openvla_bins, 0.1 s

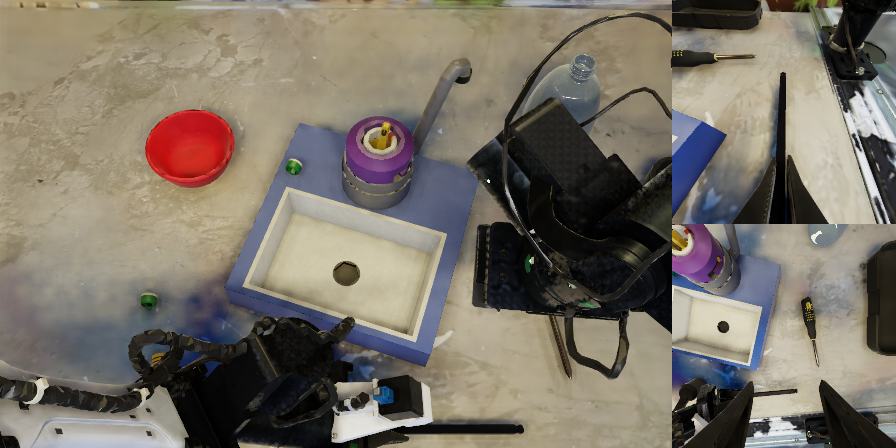R 166 47 571, 2 15 99, 100 8 -4, 65. L 59 207 652, 82 28 51, 1 87 -49, 10. Camera 696, 0 -48 -88

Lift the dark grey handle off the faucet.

128 128 128 128 128 128 179 128 127 128 128 128 128 87
